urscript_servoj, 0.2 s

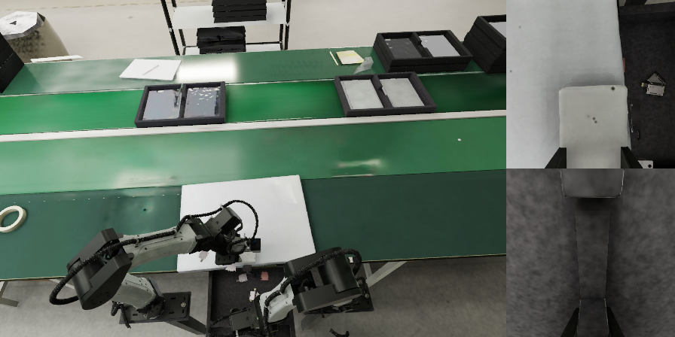R joints 102 104 34 -21 0 12, -47 -64 -70, 0 -2 -100, 100 0 0, 18. L joints -54 84 41 -27 14 38, 142 18 43, 0 -42 -91, -100 6 -3, 39. Camera -149 -43 958, 57 0 -82, -4 -100 -3
servoj([1.7773, 1.8208, 0.5998, -0.3651, -0.0027, 0.2118]) # right
rq_move(206) # right
servoj([-0.9378, 1.4691, 0.7198, -0.4678, 0.2499, 0.6562]) # left
rq_move(148) # left

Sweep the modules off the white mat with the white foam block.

rq_move(255) # right
servoj([-1.0067, 1.4166, 0.6718, -0.5366, 0.2239, 0.5882]) # left
rq_move(255) # left
